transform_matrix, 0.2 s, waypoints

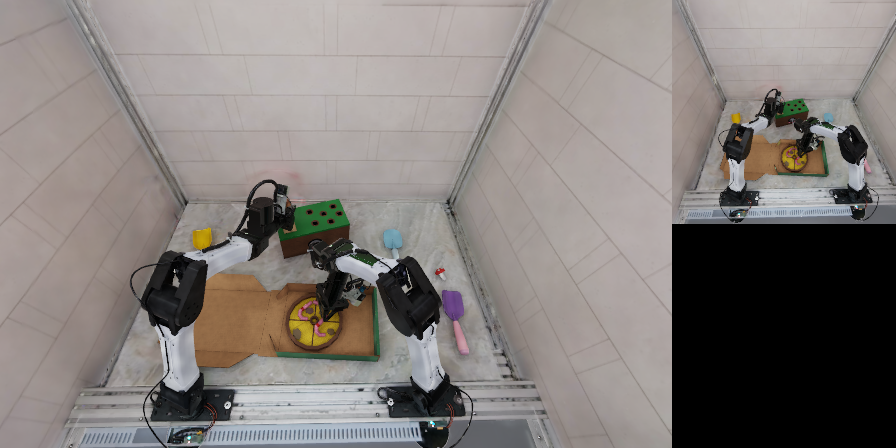R 218 -39 54, -41 26 -87, 87 40 -29, 11. L 556 83 181, 89 -34 -31, 37 93 4, 29. Camera -122 -58 893, 64 -2 -77, -2 -100 1
right matrix: -0.279 0.868 -0.411 0.218 0.877 0.405 0.259 -0.039 0.391 -0.289 -0.874 0.054; gripper: 0.011
left matrix: -0.274 0.372 0.887 0.556 0.155 0.927 -0.341 0.083 -0.949 0.044 -0.312 0.181; gripper: 0.029

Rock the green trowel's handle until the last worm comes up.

right matrix: -0.210 0.839 -0.503 0.205 0.895 0.371 0.245 -0.047 0.392 -0.398 -0.829 0.054; gripper: 0.007
left matrix: -0.272 0.369 0.889 0.556 0.153 0.929 -0.338 0.083 -0.950 0.044 -0.309 0.181; gripper: 0.030
